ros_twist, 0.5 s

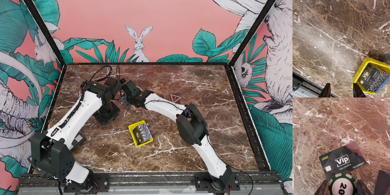R 437 135 62, 54 37 -76, 57 -82 0, 38. L 245 199 158, -2 1 -100, 68 -73 -1, 30. Camera -93 42 893, 54 -2 -84, -1 -100 1

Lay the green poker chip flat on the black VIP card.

right_twist: {linear: {x: 0.035, y: 0.037, z: -0.040}, angular: {x: 0.00, y: 0.00, z: 0.00}}
right_gripper: {position: 0.032}
left_twist: {linear: {x: 0.000, y: 0.000, z: 0.000}, angular: {x: 0.00, y: 0.00, z: 0.00}}
left_gripper: {position: 0.030}
